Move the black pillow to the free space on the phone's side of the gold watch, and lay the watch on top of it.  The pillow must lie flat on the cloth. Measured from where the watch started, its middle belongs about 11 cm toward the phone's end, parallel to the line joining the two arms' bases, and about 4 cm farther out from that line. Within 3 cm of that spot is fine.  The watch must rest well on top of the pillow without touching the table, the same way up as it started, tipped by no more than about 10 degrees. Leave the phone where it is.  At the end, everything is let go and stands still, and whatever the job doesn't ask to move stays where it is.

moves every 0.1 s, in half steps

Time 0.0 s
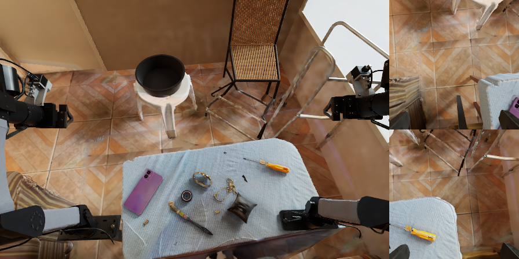C559 R615636352499587550600499503092 L392638343498589546600500504092

R482510497500496500500
R466520494500490500500
R444532489500484500500
R432528484503482498500
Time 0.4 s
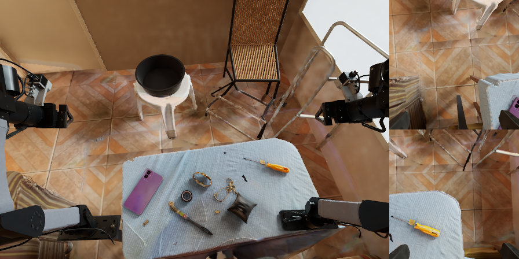C559 R610641351495589546600500509092 L392638343498589546600500504092

R430522484506482499500
R431522483509482499500
R436528482507484500500
R435532481507484500500
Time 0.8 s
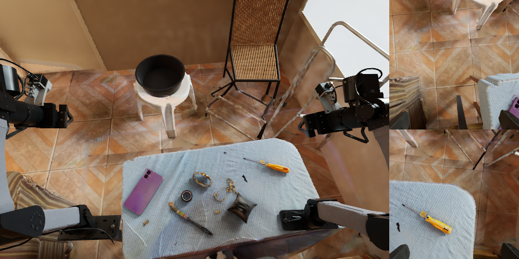C559 R597648347489590543597500524092 L392638343498589546600500504092

R454516490507490500500
R455516487507490500500
R453520484507488500500
R439532471507482500500
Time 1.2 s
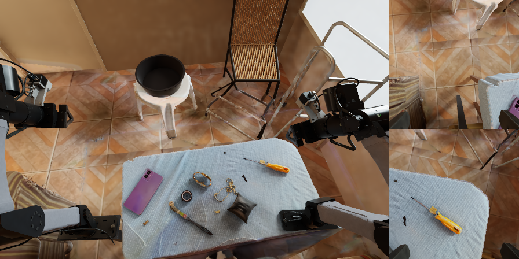C559 R587655342484590540593500536092 L392638343498589546600500504092

R454520478507488500500
R457518479508490502500
R456520477508490502500
R446532464507484503500
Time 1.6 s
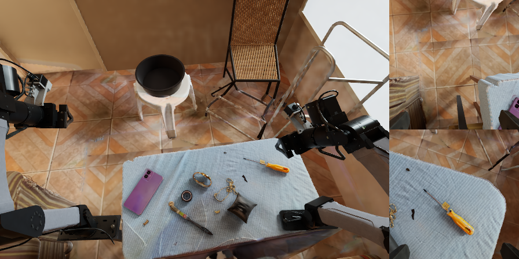C559 R580660337481591537590500545092 L392638343498589546600500504092

R460520475507490503500
R461518474507492503500
R459520471508492502500
R449532458507488503500
